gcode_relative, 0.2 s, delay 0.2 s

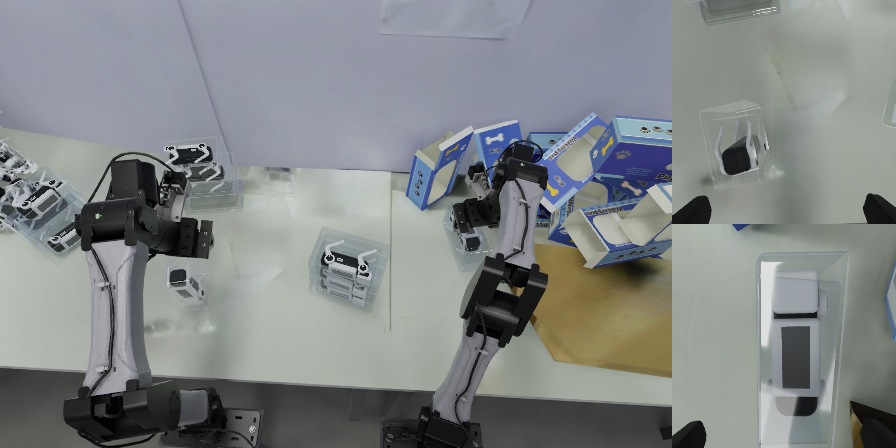R 452 -337 144, 23 10 -97, 23 -97 -4, 91. L 288 270 286, 43 -3 -90, -3 -100 2, 91. Camera -102 -45 960, 55 4 -84, 6 -100 -1

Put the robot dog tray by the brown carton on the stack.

T1 G91 G1 X-0.1 Y-0.3 Z0.1 A0.0 B0.0 C0.0 S92.0
T2 G91 G1 X0.0 Y-0.3 Z-0.1 A0.0 B0.0 C0.0 S91.7
